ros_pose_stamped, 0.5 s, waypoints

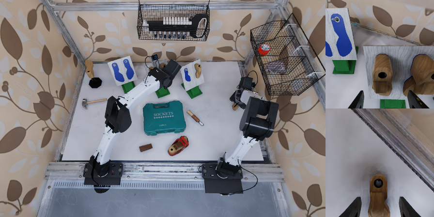R 404 -469 39, 35 -33 -88, -68 -73 1, 52. L 497 40 194, 74 34 -59, 41 -91 -1, 58. Camera -122 -27 947, 47 3 -88, 1 -100 -2
right_pose: {position: {x: 0.4039, y: -0.4690, z: 0.0394}, orientation: {x: 0.901, y: -0.355, z: 0.230, w: 0.095}}
right_gripper: {position: 0.0521}
left_pose: {position: {x: 0.4968, y: 0.0398, z: 0.1939}, orientation: {x: -0.872, y: -0.184, z: -0.442, w: 0.100}}
left_gripper: {position: 0.0576}

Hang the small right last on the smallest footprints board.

right_pose: {position: {x: 0.4173, y: -0.4780, z: 0.0214}, orientation: {x: 0.899, y: -0.356, z: 0.238, w: 0.089}}
right_gripper: {position: 0.0518}
left_gripper: {position: 0.0575}
